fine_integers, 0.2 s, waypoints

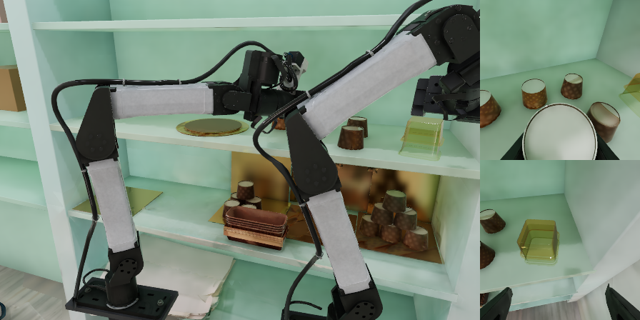R 161 -397 425, 85 -26 -47, -29 -96 0, 90. L 303 -131 400, 80 -57 -17, -57 -82 6, 52. Camera -522 -154 553, 92 21 -34, 23 -97 0
16054,-39733,42506,25411,-3771,15303,9043,30326,-13112,39968,20417,-5852,16887,5190

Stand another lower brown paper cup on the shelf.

16068,-39734,42496,25407,-3756,15319,9056,31911,-13742,35081,21072,-6341,16722,5108
